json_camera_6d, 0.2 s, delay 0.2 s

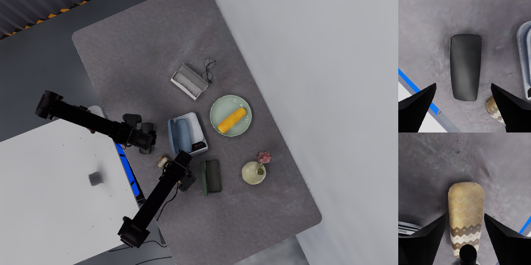R -121 190 1099, -14 19 97, -69 68 -23, 62. L -264 25 1066, 5 8 100, 100 6 -6, 87. Camera 1147, 1 -7 -100
{"right": {"position": [-0.121, 0.190, 1.099], "rotation": [0.707, 0.706, -0.040, -0.693, 0.682, -0.233], "gripper": 0.062}, "left": {"position": [-0.264, 0.025, 1.066], "rotation": [0.064, -0.995, 0.078, 0.997, 0.060, -0.058], "gripper": 0.087}}

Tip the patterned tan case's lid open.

{"right": {"position": [-0.121, 0.191, 1.100], "rotation": [0.707, 0.706, -0.041, -0.693, 0.681, -0.238], "gripper": 0.043}, "left": {"position": [-0.263, 0.024, 1.065], "rotation": [0.070, -0.995, 0.068, 0.996, 0.065, -0.068], "gripper": 0.087}}
